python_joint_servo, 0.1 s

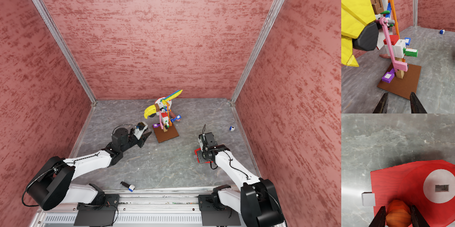R joints 14 67 34 -37 2 1, 232 -254 65, 34 3 -94, 22 -97 4, 30. L joints -29 79 30 33 12 12, 331 70 175, 70 -65 -29, -70 -69 -15, 27. Camera -124 -60 889, 64 0 -77, 0 -100 0
right.servo_j([0.251, 1.162, 0.593, -0.653, 0.032, 0.024])
right.gripper.move(0.030)
left.servo_j([-0.513, 1.383, 0.524, 0.568, 0.201, 0.215])
left.gripper.move(0.027)

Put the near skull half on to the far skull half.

right.servo_j([0.286, 1.111, 0.619, -0.645, 0.111, -0.005])
right.gripper.move(0.000)
left.servo_j([-0.398, 1.548, 0.497, 0.824, 0.463, 0.128])
